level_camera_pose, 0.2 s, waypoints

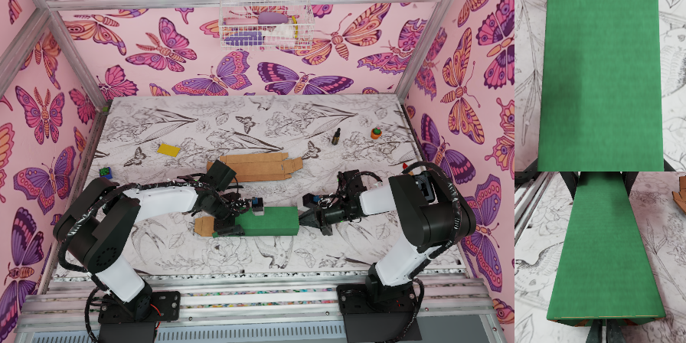R 118 846 375, -87 49 -1, 1 2 100, 3. L -47 844 373, 50 86 2, 2 1 -100, 67. Camera 877, 0 84 54, 100 0 0
R530711344413549499501502600003 L488711343550586502502501400067

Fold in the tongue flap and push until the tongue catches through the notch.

R528710344412547500500500600002 L490711344550587501501501400062
